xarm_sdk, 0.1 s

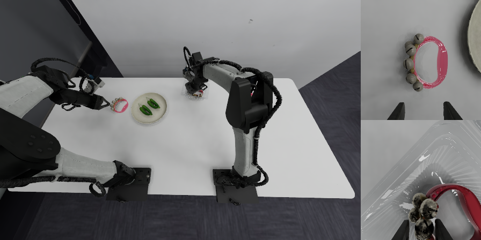R 486 -56 41, 24 18 -95, 56 -83 -2, 29. L 350 418 112, 39 -15 -91, -34 -94 0, 41. Camera 60 2 568, 39 2 -92, 2 -100 -1
right.set_servo_cartesian([485.7, -56.1, 40.9, -178.9, -17.3, 33.7])
right.set_gripper_position(259)
left.set_servo_cartesian([350.5, 418.4, 112.1, 179.8, -24.7, -19.8])
left.set_gripper_position(370)

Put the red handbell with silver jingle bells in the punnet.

right.set_servo_cartesian([486.9, -56.5, 52.5, -180.8, -18.5, 34.5])
right.set_gripper_position(253)
left.set_servo_cartesian([352.5, 409.7, 113.9, 180.3, -26.9, -20.5])
left.set_gripper_position(363)
